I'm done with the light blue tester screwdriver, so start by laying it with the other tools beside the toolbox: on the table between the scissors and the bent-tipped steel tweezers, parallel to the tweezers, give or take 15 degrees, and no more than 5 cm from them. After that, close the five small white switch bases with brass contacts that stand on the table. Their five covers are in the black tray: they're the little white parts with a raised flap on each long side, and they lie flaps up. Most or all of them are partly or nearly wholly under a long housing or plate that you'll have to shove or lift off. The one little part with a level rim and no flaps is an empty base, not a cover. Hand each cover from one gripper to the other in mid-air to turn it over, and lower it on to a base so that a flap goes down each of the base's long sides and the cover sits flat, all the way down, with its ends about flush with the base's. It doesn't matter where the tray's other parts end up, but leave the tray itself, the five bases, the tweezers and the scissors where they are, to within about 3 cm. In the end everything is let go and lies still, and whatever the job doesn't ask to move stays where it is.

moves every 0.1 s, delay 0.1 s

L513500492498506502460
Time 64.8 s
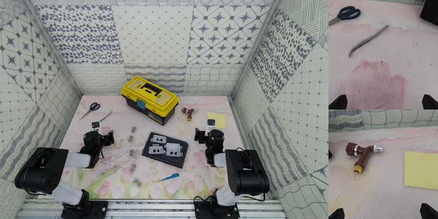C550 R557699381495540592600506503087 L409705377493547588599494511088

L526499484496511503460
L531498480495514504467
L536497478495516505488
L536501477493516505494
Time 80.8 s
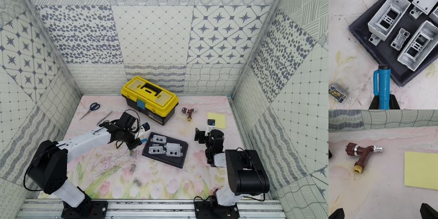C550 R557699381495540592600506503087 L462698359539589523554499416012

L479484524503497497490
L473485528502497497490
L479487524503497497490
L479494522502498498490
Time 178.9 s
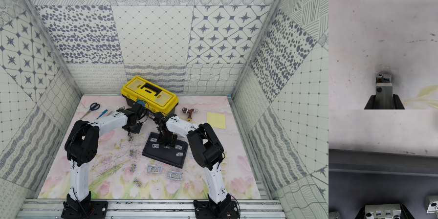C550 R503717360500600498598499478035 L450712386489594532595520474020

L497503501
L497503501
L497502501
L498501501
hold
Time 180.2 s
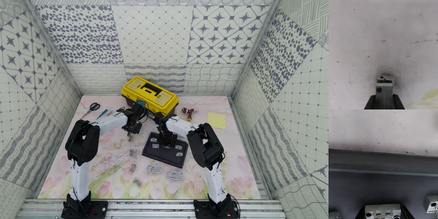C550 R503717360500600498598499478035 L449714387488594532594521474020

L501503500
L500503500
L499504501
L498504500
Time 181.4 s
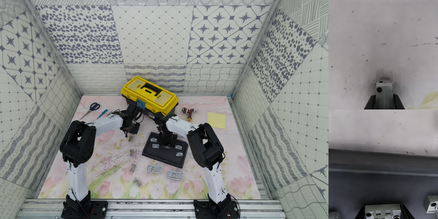C550 R503717360500600498598499478035 L449715387503593536597506475020

L501508498501501491490
L501508498500501495490
L501507498
L501507498
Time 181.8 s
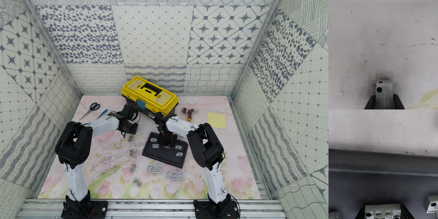C550 R503717360500600498598499478035 L449715387509593537597501475020

L501507498
L501507498
L501507498
L501507498
L501507498
L501507498
L501507498
L501507498
L501507498
L501507498
L501504498
L501500498
L501497498
L501493498
L500490497
L500487497
L500485496
L500482496
L500483496
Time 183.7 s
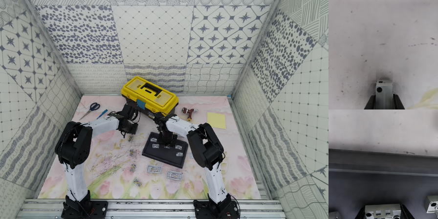C550 R503717360500600498598499478035 L449715387509593536597500475020

L501483496
L502483498
L502483499
L502483499
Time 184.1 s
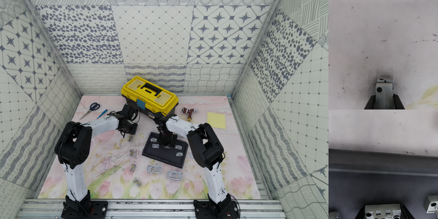C550 R503717360500600498598499478035 L448715387509593535597501475020

L502483499
L503484501502501498490
L504487504503501498490
L504492505503501498490
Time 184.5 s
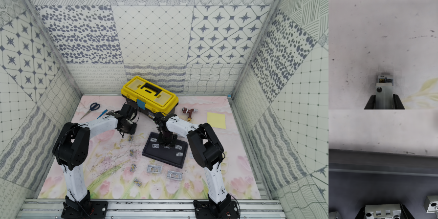C550 R503717360500600498598499478035 L448712386509593535597501474020

L503497503
L502499502
L502499502
L501499502
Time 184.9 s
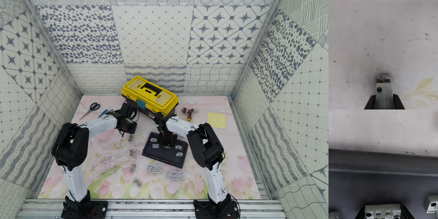C550 R503717360500600498598499478035 L448711386510593535596500474020

L501499502
hold
hold
hold
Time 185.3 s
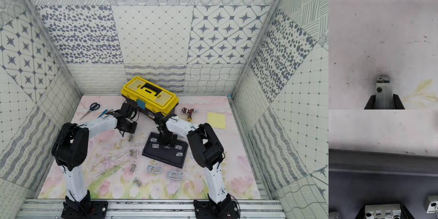C550 R503717360500600498598499478035 L448711387510593536596500474020

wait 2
L500502499
L500502499
L500500495498499505490
L501498492496499509490
L500496490495499513490
L501495489494499516490
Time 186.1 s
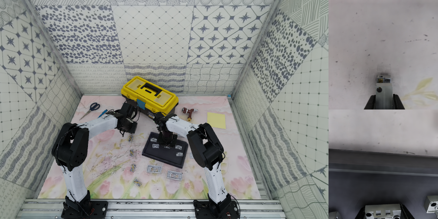C550 R503717360500600498598499478035 L449710386508593536596502473020

L499499487493498517490
L495504484491497519490
L492512486491496516490
L490516487492496512490
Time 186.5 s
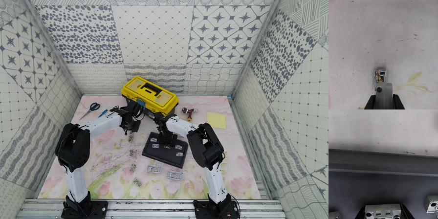C550 R503717360500600498598499478035 L452704384496594535595515472020

L490516490494496508490
L492514493495497506490
L494514495496497505490
L494514495496498505490
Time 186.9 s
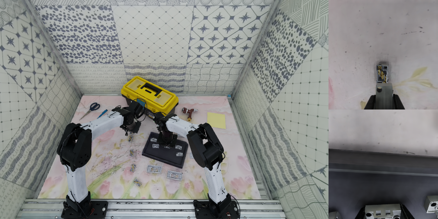C550 R503717360500600498598499478035 L450705383492594533595518473020

L496512496496498504490
L498507497497499503490
L500502499
L501498501
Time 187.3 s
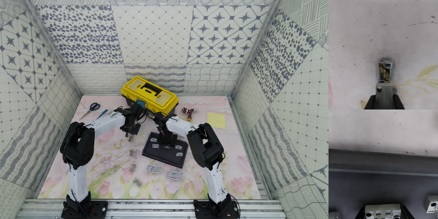C550 R503717360500600498598499478035 L448708382487595529594521474020

L502498502
hold
hold
hold
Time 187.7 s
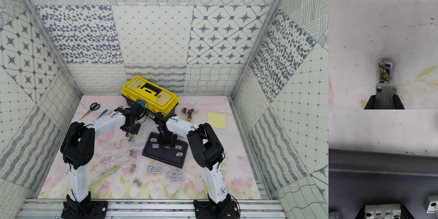C550 R503717360500600498598499478035 L449708382487595530594521474020

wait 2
L499504504501501499490
L498506508502502499490
L498507510502503499490
L497510509501503499490
L497511507501503499490
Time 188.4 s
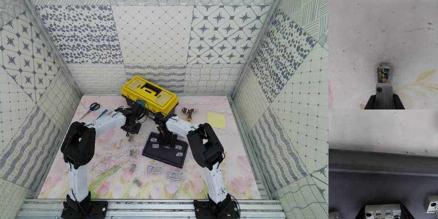C550 R503717360500600498598499478035 L450709384488594531594521473020

L496511506501503499490
L496510504
L496511502
L496512500
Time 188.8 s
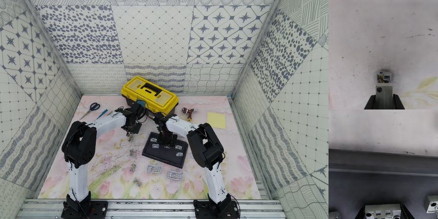C550 R503717360500600498598499478035 L450710385489594533594521472020

L496513499
L496511498
L496509499
L496507499
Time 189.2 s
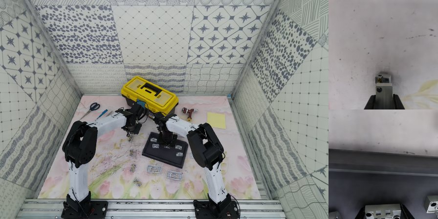C550 R503717360500600498598499478035 L450711386489594534593521471020

L496507499
L496507498
L496507498
L496506498
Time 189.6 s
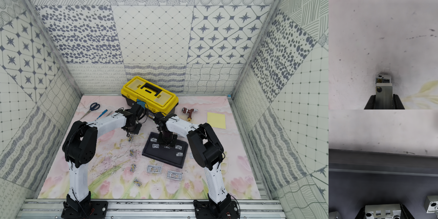C550 R503717360500600498598499478035 L449712386489594533593521471020

L499503499
hold
hold
hold
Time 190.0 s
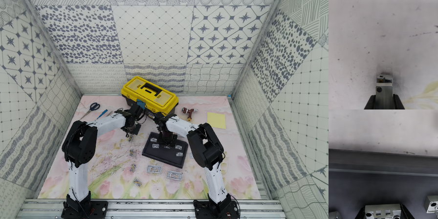C550 R503717360500600498598499478035 L449713385490594533593520471020

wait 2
L499502500
L498503500
L499503500
L499504500
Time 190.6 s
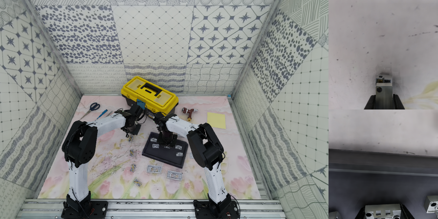C550 R503717360500600498598499478035 L449713385490594532593520470020

L499503501
L498503501
L498503502
L497503502
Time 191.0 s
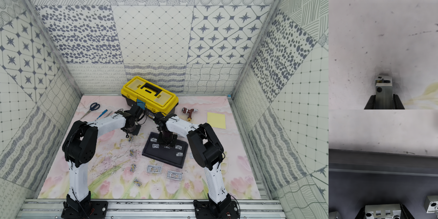C550 R503717360500600498598499478035 L449714385490594532593520470020

L497504502
L497505502
L499505503501500495490
L501506505502500491490
L501506504502500487490
L501506502503500485490
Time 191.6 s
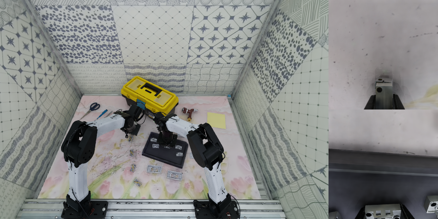C550 R503717360500600498598499478035 L448715386494594533594516470020

L500507502503500484490
L500507501503501484490
L499508500502501489490
L498508499501501493490
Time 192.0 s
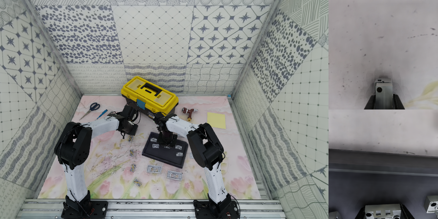C550 R503717360500600498598499478035 L448715386508593535596503471020

L498508499
L498508499
L497508499
L497508499
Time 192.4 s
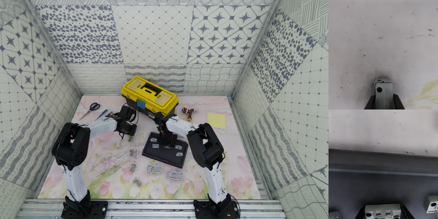C550 R503717360500600498598499478035 L448715386513592536595499470020

L497508499
L497508499
L497508499
L497508499
L497508499
L497508499
L497508499
L497508499
L497508499
L497505499
L497501499
L497498499
L497494499
L497491499
L497488499
L496486498
L496483497
L497484498
L497484499
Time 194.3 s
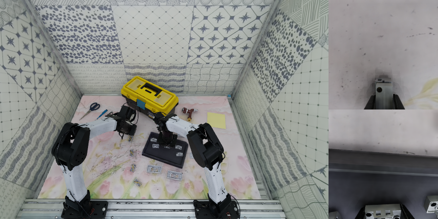C550 R503717360500600498598499478035 L448715385512593535595499470020

L498484500
L498484500
L498484501
L498484501
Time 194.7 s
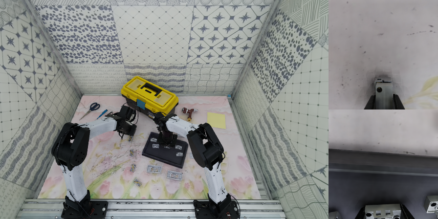C550 R503717360500600498598499478035 L447715384512593534595499470020

L499484503
L501486505503499499490
L501490505503499499490
L501496504
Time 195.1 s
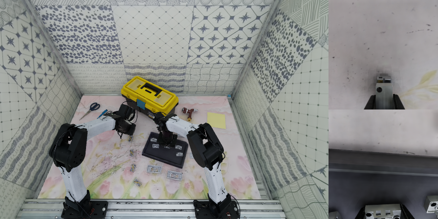C550 R503717360500600498598499478035 L447711384512593535595499470020

L501500502
L501500502
L501500502
L501500502
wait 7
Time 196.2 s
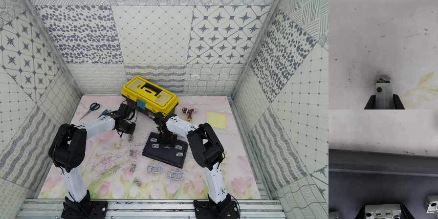C550 R503717360500600498598499478035 L447711385512593536596499471020

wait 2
L498500497497501497490
L497498495493501494490
L494496492490501492490
L493496489488502491490
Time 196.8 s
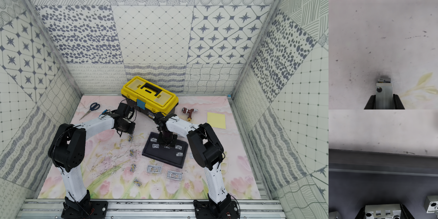C550 R503717360500600498598499478035 L446709386515593535596495471020

L495500484486503490490
L496501480485504490490
L499504482487505493490
L501506484490504496490
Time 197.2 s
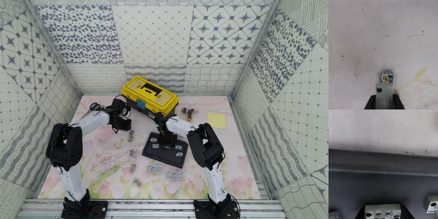C550 R503717360500600498598499478035 L444706385524593527595483473020

L503509486493504498490
L502510488494504499490
L501510489494503500490
L500510490495503500490
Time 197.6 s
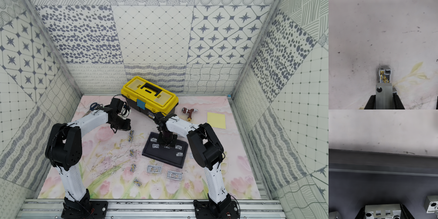C550 R503717360500600498598499478035 L444705384527593523594480472020

L500510492495502500490
L500508494497502500490
L499506496
L499502498
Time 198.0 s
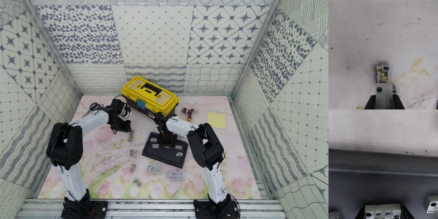C550 R503717360500600498598499478035 L444707382528594520593479471020

L499502498
L499502498
L499502498
hold
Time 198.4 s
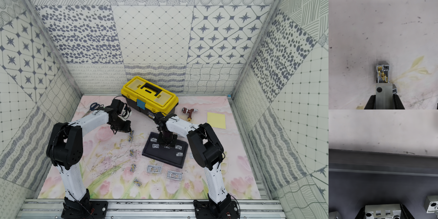C550 R503717360500600498598499478035 L444708381528594519593479471020

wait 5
L500499501
L503502505
L505504507502499500490
L506505509
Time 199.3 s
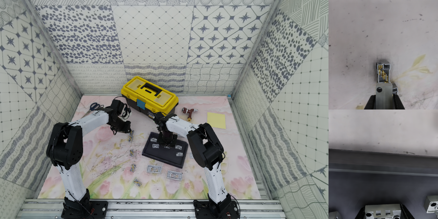C550 R503717360500600498598499478035 L444708381528594519593479471020

L507506510
L506505509501498500490
L505505508
L505503508
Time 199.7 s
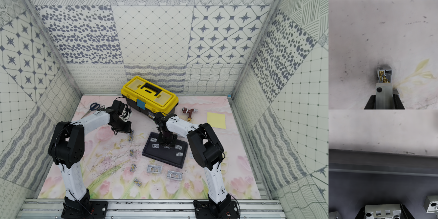C550 R503717360500600498598499478035 L445711382527594519593478472020

L505503507
L504505506
L504505504
L504504503
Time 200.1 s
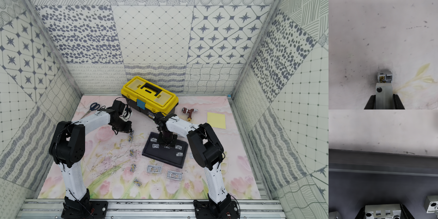C550 R503717360500600498598499478035 L445712384528594521593478472020

L503503501
L503503501
L503503501
L503503500
L503503500
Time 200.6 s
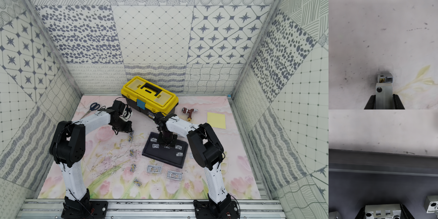C550 R503717360500600498598499478035 L445712384528594521594478472020

L502501500
hold
hold
hold
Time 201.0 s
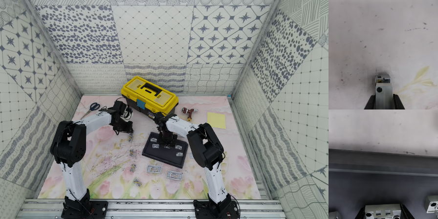C550 R503717360500600498598499478035 L446712384528594521594478472020

hold
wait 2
L500502500
L501503500
L501504500
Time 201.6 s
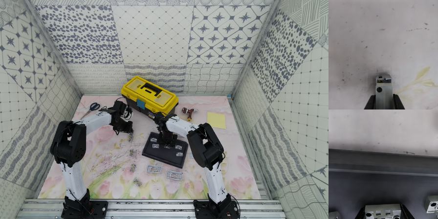C550 R503717360500600498598499478035 L446713384527594521594479472020

L500504500
L500504499
L500504498
L502504499
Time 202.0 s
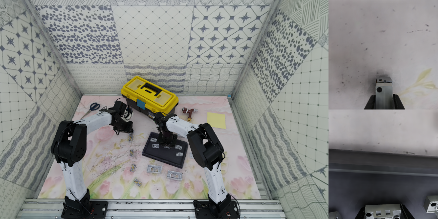C550 R503717360500600498598499478035 L446713385527594521594479472020

L503505499
L503505499
L502504499
L500503501503500503490
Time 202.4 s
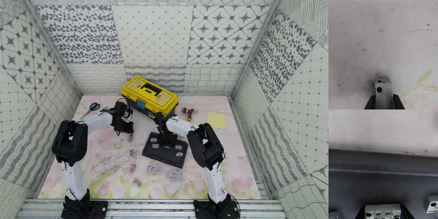C550 R503717360500600498598500478035 L447714385527594521594479472020

L498504504506499507490
L498504502508499510490
L498505501510499512490
L498506500511499512490
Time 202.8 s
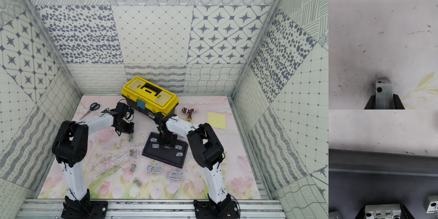C550 R503717360500600498598500478035 L447715385521594527595487471020

L499507499511499512490
L499507498507499508490
L499507498504499505490
L499507498
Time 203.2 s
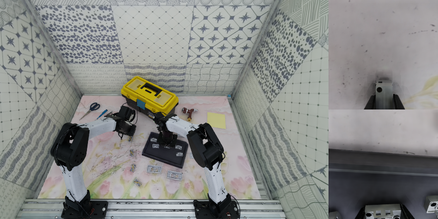C550 R503717360500600498598500478035 L447715384512593535596499470020

L500507497
L500507497
L500507497
L500507497
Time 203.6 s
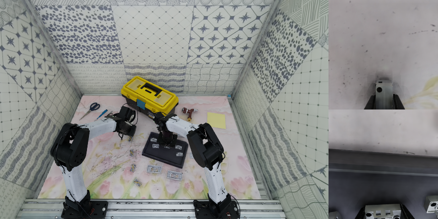C550 R503717360500600498598500478035 L447715384511592536596500470020

L500507497
L500507497
L500507497
L500507497
L500507497
L500507497
L500507497
L500507497
L500507497500499500525
L500507497500499500525
L500506498499499500518
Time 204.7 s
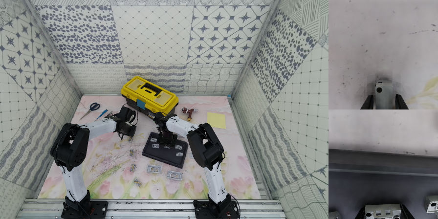C550 R503717360500600498598500478035 L447716384511593536596500471035

hold
L500496503
L500495503
R499481500502498502500 L504478501501500496500
